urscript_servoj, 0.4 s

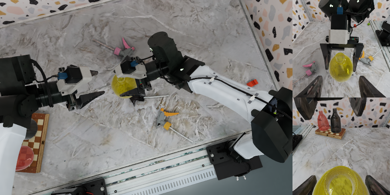R joints 30 105 67 3 -55 -29, 328 41 174, 0 95 -33, 100 0 -1, 79. L joints -10 91 78 -48 60 59, 320 98 258, 9 -90 -44, -100 -8 -3, 56. Camera 155 0 764, 17 -4 -98, -27 -96 0
servoj([0.5157, 1.8296, 1.1625, 0.0491, -0.9665, -0.5134]) # right
rq_move(35) # right
servoj([-0.1697, 1.5876, 1.3624, -0.8451, 1.0402, 1.0337]) # left
rq_move(99) # left

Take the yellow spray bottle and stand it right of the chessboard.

servoj([0.5307, 1.8527, 1.2300, -0.0333, -1.0202, -0.5624]) # right
rq_move(48) # right
servoj([-0.1741, 1.5859, 1.3373, -0.8503, 1.0444, 1.0195]) # left
rq_move(98) # left
